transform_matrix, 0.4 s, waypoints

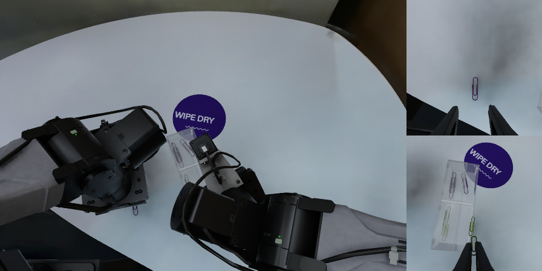R 170 -16 89, 55 19 -82, 47 -88 11, 7. L 153 157 55, -1 2 -100, 22 -98 -2, 38. Camera 60 13 599, 37 0 -93, 0 -100 0
right matrix: 0.693 0.470 0.547 0.170 0.444 -0.876 0.190 -0.016 0.568 0.111 -0.815 0.089; gripper: 0.007
left matrix: 0.975 0.221 -0.008 0.153 0.221 -0.975 0.017 0.157 -0.004 -0.018 -1.000 0.055; gripper: 0.038

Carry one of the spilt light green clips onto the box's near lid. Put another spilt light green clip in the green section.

right matrix: 0.724 0.346 0.596 0.178 0.273 -0.938 0.213 0.001 0.633 0.008 -0.774 0.079; gripper: 0.003
left matrix: 0.974 0.226 -0.007 0.153 0.226 -0.974 0.011 0.157 -0.005 -0.012 -1.000 0.057
